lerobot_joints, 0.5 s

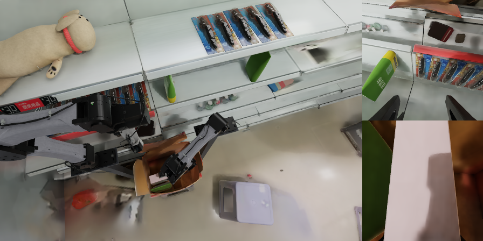R joints 118 198 74 74 16 20, -112 12 -371, -3 67 -74, 100 3 -1, 47. L joints -93 77 77 -82 -24 82, 60 58 220, 41 -15 -90, -8 98 -19, 61. Camera -233 -52 816, 37 -10 -92, -27 -96 0
{"right_j1.pos": 117.7, "right_j2.pos": 197.9, "right_j3.pos": 74.0, "right_j4.pos": 74.0, "right_j5.pos": 15.8, "right_j6.pos": 19.5, "right_grip.pos": 52, "left_j1.pos": -93.3, "left_j2.pos": 76.8, "left_j3.pos": 77.3, "left_j4.pos": -81.8, "left_j5.pos": -23.8, "left_j6.pos": 81.6, "left_grip.pos": 67}

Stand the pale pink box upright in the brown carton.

{"right_j1.pos": 117.0, "right_j2.pos": 197.5, "right_j3.pos": 73.4, "right_j4.pos": 73.6, "right_j5.pos": 14.1, "right_j6.pos": 19.6, "right_grip.pos": 65, "left_j1.pos": -93.3, "left_j2.pos": 76.8, "left_j3.pos": 77.3, "left_j4.pos": -81.8, "left_j5.pos": -23.8, "left_j6.pos": 81.6, "left_grip.pos": 66}
